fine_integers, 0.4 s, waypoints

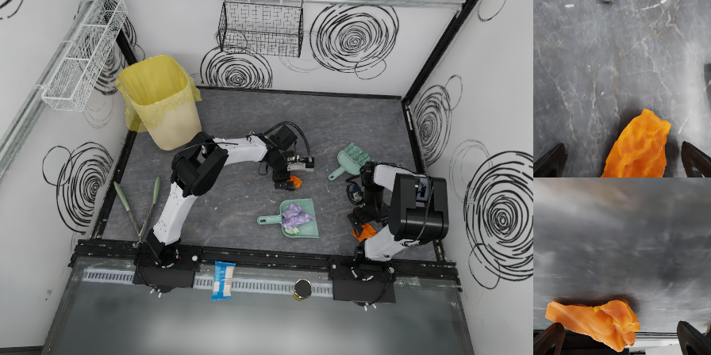R 132 -348 25, -37 -20 -91, 37 -93 5, 92. L 317 -82 19, 2 -48 -88, -100 1 -3, 92. Camera -198 -13 945, 48 2 -88, 6 -100 1
13224,-34834,2460,28937,5461,-6149,9235,31684,-8201,1929,19309,-19716,5318,9175

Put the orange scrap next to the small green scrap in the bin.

12572,-33985,1357,29385,5712,-6274,9261,31092,-8182,1156,19117,-19473,5122,9220
